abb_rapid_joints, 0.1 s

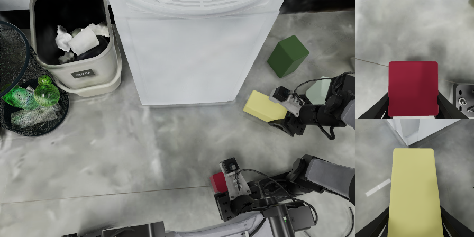R joints -39 71 26 -36 -36 -81, 207 -341 33, 46 39 -79, 69 -72 4, 65. L joints -96 128 104 -69 -27 -100, 33 -114 56, 46 1 -89, 4 -100 1, 59. Camera 24 34 745, 34 -10 -94, -28 -96 0
T_ROB_R: MoveAbsJ [-38.9,71.0,26.1,-36.2,-36.0,-80.8], vmax, fine, tool0;
T_ROB_R: g_MoveTo 65.2;
T_ROB_L: MoveAbsJ [-96.3,128.3,103.8,-68.9,-26.5,-99.8], vmax, fine, tool0;
T_ROB_L: g_MoveTo 59.5;

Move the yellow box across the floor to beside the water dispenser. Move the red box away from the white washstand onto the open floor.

T_ROB_R: MoveAbsJ [-39.7,75.4,24.6,-35.0,-41.3,-80.6], vmax, fine, tool0;
T_ROB_R: g_MoveTo 23.9;
T_ROB_L: MoveAbsJ [-96.7,130.1,101.2,-67.2,-30.1,-100.6], vmax, fine, tool0;
T_ROB_L: g_MoveTo 19.2;
